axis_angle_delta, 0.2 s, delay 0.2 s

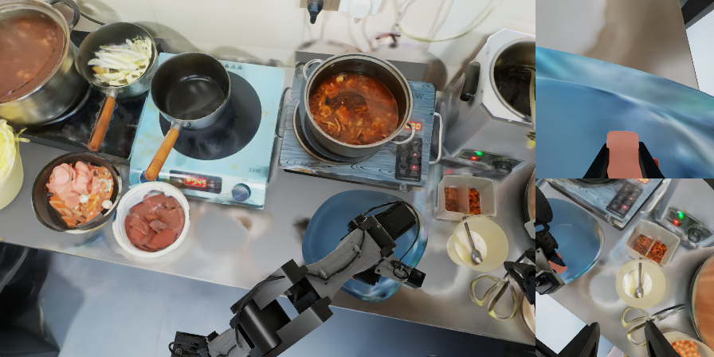R 266 -286 254, 47 31 -83, 55 -83 0, 44. L 243 -72 34, -13 -30 -95, -95 31 3, 24. Camera 89 139 1018, 32 5 -95, 17 -99 0

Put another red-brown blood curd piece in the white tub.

right position: 0.0 0.0 0.0; gripper: 4.4
left position: 0.4 0.4 7.3; rotation: -0.68 -0.62 0.40 1.4; gripper: 2.2
